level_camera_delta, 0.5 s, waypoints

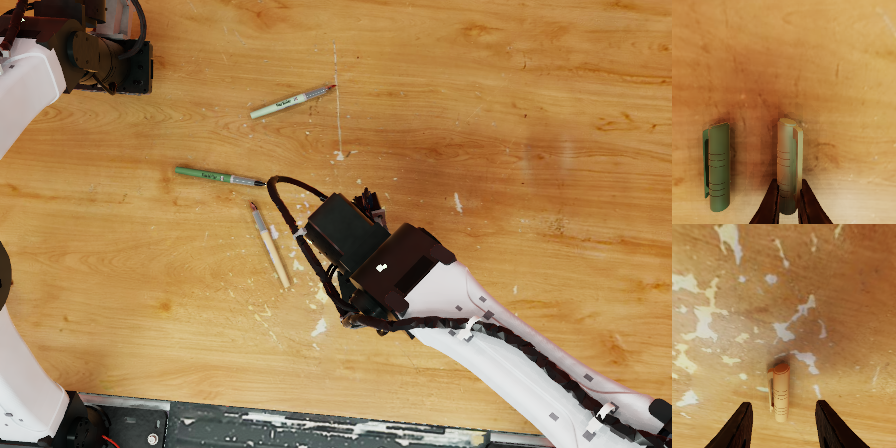R 55 717 42, 1 100 -2, 98 -1 22, 44. L -287 740 357, 2 94 35, 100 1 -7, 14. Camera 754, 0 98 18, 100 0 0

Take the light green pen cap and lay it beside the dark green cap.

R498503503500501500501 L501491499499500499515
